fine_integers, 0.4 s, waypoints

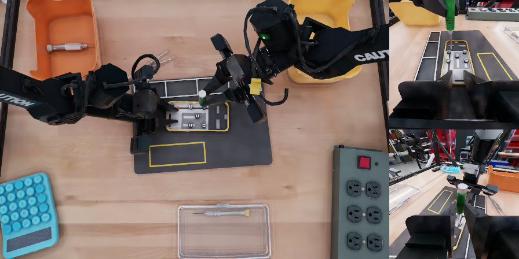R 71 -23 92, -38 83 -40, 91 42 0, 13. L 55 48 15, -2 -82 -56, -100 2 0, 21. Camera -110 -5 699, 19 1 -98, 0 -100 -1
7103,-2311,9180,-11097,-17287,-7272,1348,5508,4847,1507,16142,-16517,8510,2081

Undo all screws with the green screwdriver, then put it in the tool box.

6285,-1864,9254,-15289,-14700,-10050,0,5432,4994,1307,16304,-16624,8343,2048
